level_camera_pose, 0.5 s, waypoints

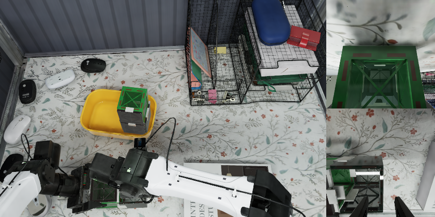R -63 756 181, 0 99 17, 100 -1 5, 36. L -185 802 179, 71 70 3, -5 0 100, 77. Camera 864, -1 87 49, 100 1 0
R484689295500599517600499505036 L454701295571570503495500600077

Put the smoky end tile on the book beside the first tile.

R483693295499598518600500506036 L453701295569572504495500600036
